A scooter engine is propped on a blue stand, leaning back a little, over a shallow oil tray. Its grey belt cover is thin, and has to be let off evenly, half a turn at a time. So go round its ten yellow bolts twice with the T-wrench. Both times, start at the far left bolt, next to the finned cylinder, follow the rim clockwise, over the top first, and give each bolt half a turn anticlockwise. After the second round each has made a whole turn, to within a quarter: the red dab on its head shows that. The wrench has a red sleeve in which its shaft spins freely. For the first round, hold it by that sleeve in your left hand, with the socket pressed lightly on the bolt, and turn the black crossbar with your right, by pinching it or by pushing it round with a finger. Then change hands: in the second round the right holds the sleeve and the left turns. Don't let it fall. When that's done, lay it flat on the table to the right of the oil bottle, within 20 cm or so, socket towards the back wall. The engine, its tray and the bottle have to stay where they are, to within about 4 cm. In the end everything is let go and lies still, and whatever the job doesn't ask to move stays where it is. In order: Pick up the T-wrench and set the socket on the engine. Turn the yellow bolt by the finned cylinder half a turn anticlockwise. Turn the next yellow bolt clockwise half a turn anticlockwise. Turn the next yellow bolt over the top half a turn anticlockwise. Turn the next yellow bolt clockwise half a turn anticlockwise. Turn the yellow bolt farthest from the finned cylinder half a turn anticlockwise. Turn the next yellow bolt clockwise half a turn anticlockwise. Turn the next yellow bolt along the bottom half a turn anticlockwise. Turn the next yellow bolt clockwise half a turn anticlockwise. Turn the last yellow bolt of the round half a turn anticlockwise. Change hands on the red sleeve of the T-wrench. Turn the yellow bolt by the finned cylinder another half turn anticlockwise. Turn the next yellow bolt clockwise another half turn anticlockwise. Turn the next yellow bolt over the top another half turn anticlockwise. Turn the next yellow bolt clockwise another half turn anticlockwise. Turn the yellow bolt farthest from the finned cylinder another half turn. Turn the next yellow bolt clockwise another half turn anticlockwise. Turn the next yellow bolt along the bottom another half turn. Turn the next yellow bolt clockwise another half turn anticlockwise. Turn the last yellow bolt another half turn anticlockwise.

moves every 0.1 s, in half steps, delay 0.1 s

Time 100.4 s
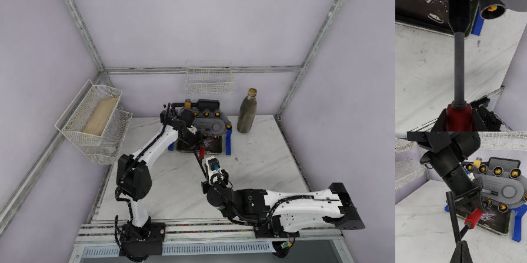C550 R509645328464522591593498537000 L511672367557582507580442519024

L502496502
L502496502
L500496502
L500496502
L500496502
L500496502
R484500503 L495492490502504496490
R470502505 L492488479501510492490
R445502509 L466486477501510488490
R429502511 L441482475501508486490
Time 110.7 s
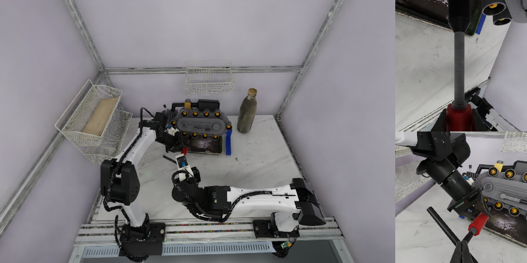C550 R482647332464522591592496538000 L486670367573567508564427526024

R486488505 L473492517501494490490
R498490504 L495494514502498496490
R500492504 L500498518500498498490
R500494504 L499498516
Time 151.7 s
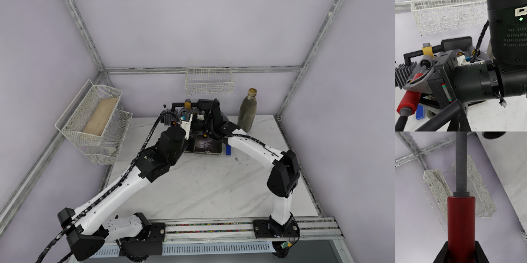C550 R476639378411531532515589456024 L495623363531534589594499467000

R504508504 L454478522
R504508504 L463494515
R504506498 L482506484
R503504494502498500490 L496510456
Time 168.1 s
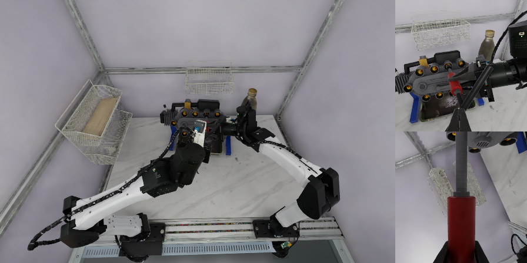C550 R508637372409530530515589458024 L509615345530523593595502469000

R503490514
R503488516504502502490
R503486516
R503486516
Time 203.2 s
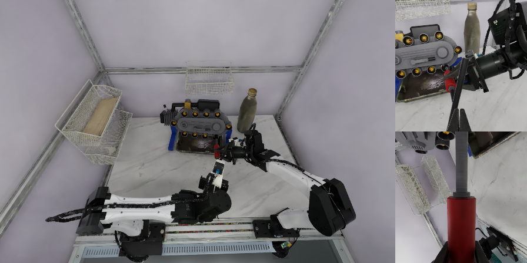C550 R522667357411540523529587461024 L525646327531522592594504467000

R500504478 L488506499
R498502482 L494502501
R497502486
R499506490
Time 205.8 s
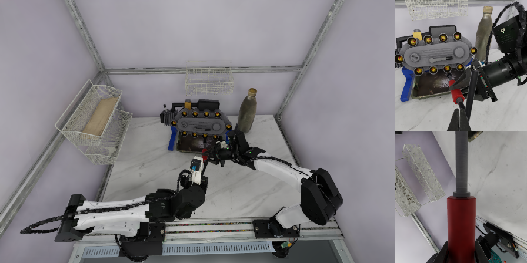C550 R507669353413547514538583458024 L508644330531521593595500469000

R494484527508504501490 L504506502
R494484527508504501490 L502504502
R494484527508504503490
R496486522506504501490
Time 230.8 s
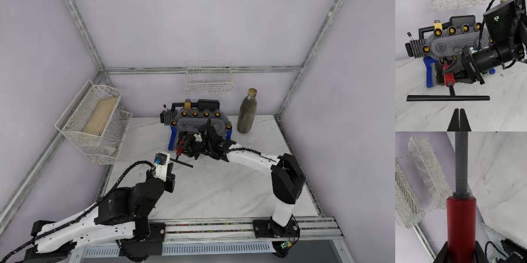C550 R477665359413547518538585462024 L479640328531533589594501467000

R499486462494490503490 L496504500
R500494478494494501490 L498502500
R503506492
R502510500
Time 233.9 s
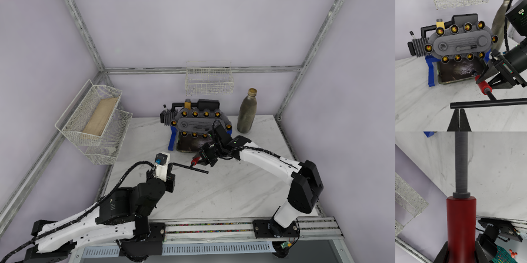C550 R501671347432573502554552434024 L478640328530533590595501468000

R640512495478512456490
R647514501480508456490
R654518514484502455490
R659522522486498455490
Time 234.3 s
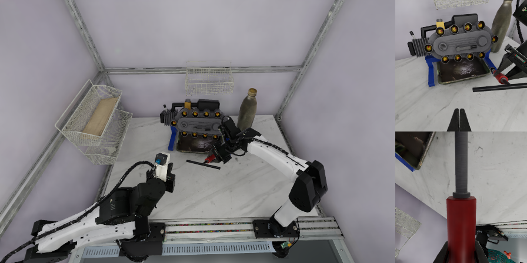C550 R520673353446584502556538426024 L478640328530533590595501468000

R662532535486490455490
R663548543484484455490
R665558549484476457490
R667560551486470461490
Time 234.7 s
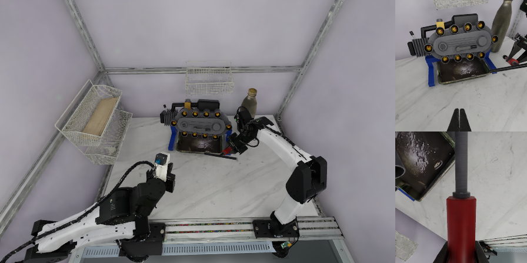C550 R541675366459591505560532426024 L478640328530533590595501468000

R665556551491462467490
R664552553493456472490
R656554554496452476490
R648554555498448480490
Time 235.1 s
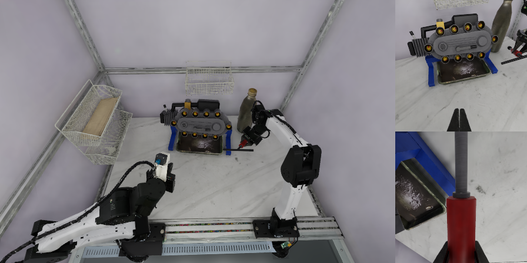C550 R570684385472596508573526437024 L478640328530533590595501468000

R635554552503446484490
R623552549505444486490
R609548546509444487490
R599546549513444489490
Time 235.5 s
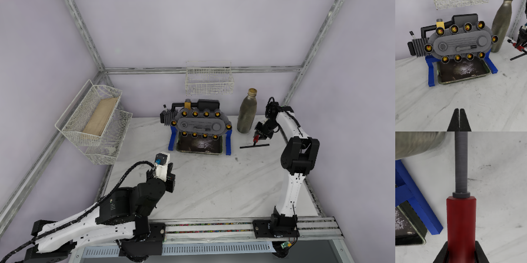C550 R592692401478597514587526458024 L478640328530533590595501468000

R587542548515446489490
R577540549515448489490
R566534544515452491490
R556532539515454491490
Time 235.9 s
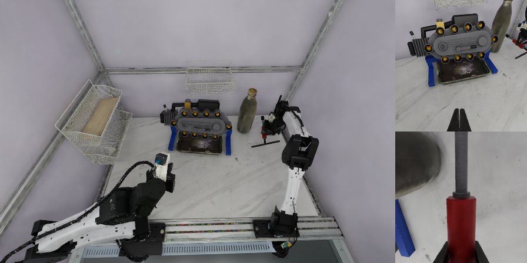C550 R605697412481595523595524480024 L478640328530533590595501468000

R547528530513458493490
R541526526514462495490
R520538520506472499490
R503554514498482502490
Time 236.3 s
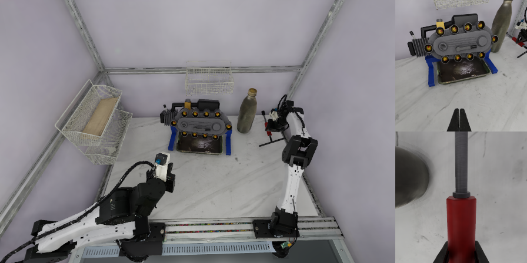C550 R616702422483593533598517502024 L478640328530533590595501468000

R489568509492488505490
R485574507489494507490
R484564503489496507490
R484548501491496507490
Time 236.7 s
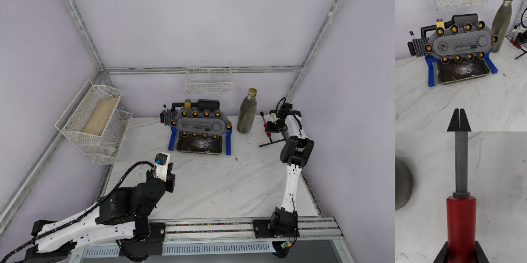C550 R618712427483593533599516505024 L478640328530533590595501468000

R481534492491496507490
R481524488491498507490
R483516486491498507490
R482516482489498509490
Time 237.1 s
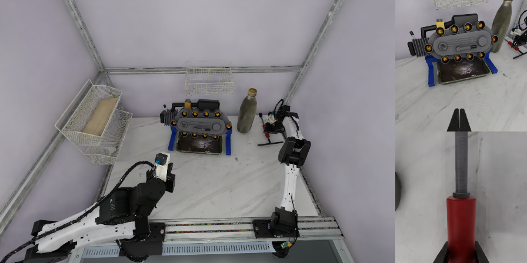C550 R618715429483592534599516506024 L478640328530533590595501468000

R482518478487498509490
R482516476487498509490
R481516474487498509490
R481514474487498507490
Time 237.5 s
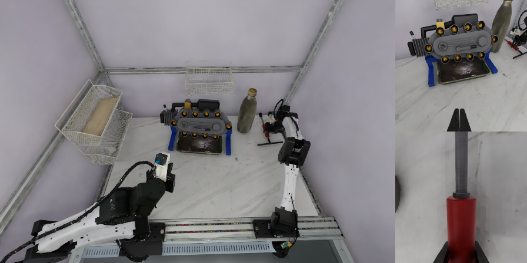C550 R618715429483592535598516506024 L479640328530533590595501468000

R481514474487498507490
R486514475486498505490
R488512481488500505490
R493508487492500503490
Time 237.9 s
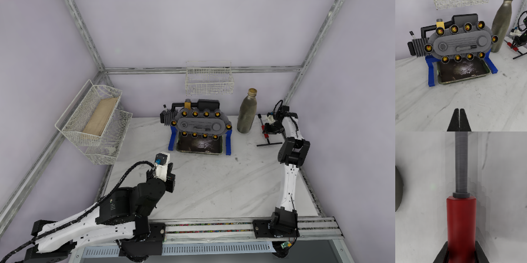C550 R616717427480593530598519506024 L479640328530533590595501468000

R497500494
R500494498
R502494502
R502496504
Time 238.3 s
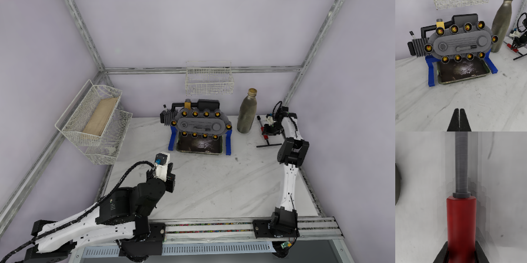C550 R615717425479594528598520506024 L479640328530533590595501468000

R502496504
R502496502
hold
hold
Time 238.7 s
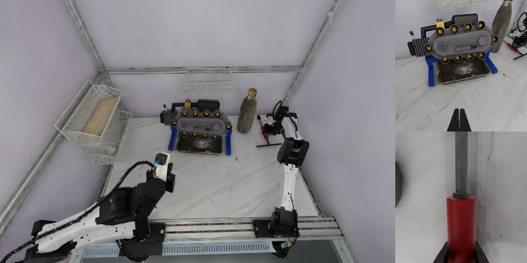C550 R615717426479594528598520506024 L479640328530533590595501468000

hold
R502500500500500500523
R502500500502500500523
R502500500500500500519
R503504494
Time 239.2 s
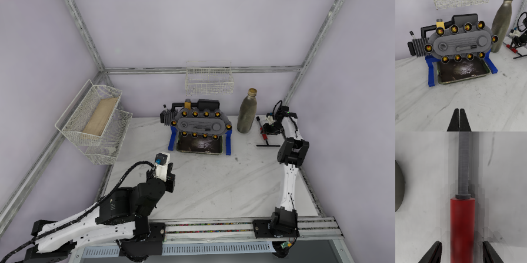C550 R615717427479593530598520506046 L479640328530533590595501468000

R503502490
R503502490
R503490488
R503478488
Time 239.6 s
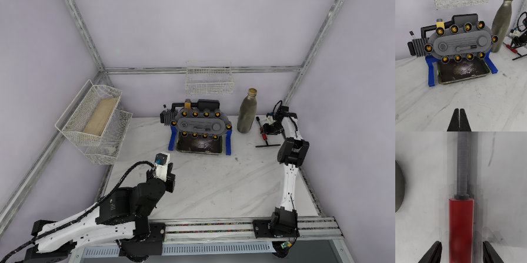C550 R615717426478593529598521506046 L479640328530533590595501468000

R502452476
R503430466
R503412445
R506402439
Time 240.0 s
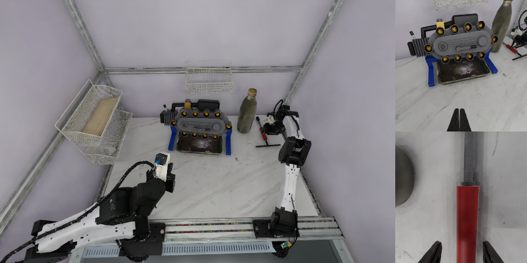C550 R614709422478593528597521506046 L479640328530533590595501468000

R511418441
R513440447
R511476467
R506502481
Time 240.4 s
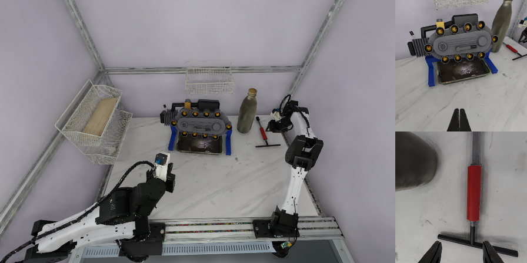C550 R615695414479593530598520506046 L479640328530533590595501468000

R503512492
R503514494
R501514494
R503512494
R504512496
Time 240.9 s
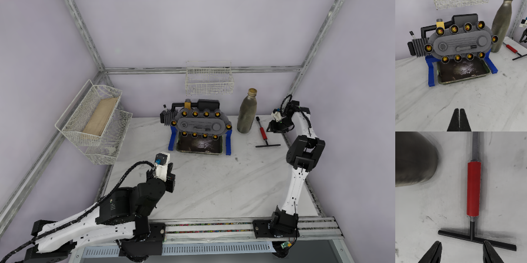C550 R615696413479593529598521506046 L479640328530533590595501468000

R504506498
R504502500
hold
hold
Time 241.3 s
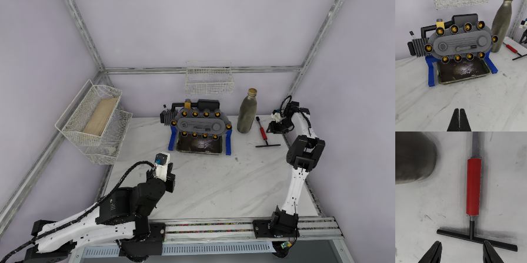C550 R615696413479593529598520506046 L479640328530533590595501468000

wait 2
L500500500500500500540
L500500500500500500540
L500500500500500500540
L500500500500500500526
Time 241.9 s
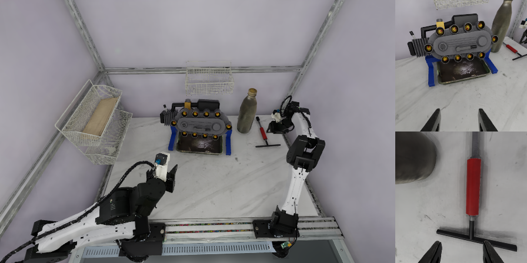C550 R615696413479593529598520506046 L479640328530533590595501468046

L500500500500500500519
L500500500500500500507
hold
hold
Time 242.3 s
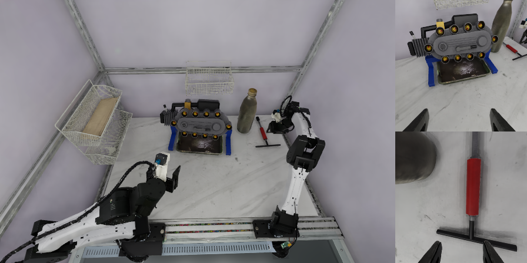C550 R615696413479593529598520506046 L479640328530533590595501468065

hold
hold
hold
hold
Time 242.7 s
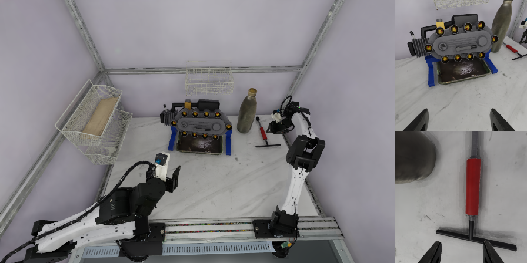C550 R615696413479593529598520506046 L479640328530533590595501468065

hold
hold
hold
hold
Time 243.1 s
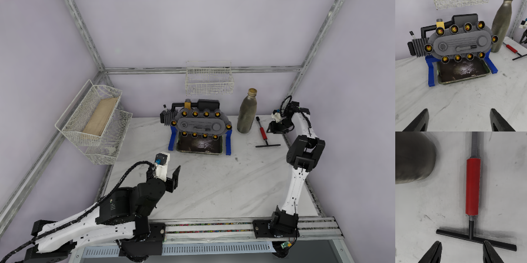C550 R615696413479593529598520506046 L479640328530533590595501468065

hold
hold
hold
hold
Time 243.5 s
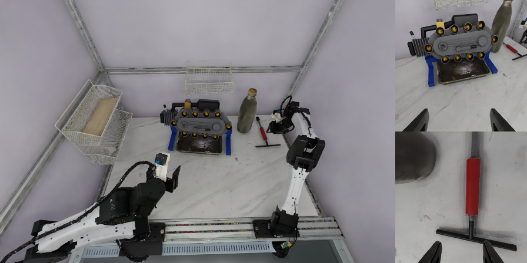C550 R615696413479593529598520506046 L479640328530533590595501468065

done
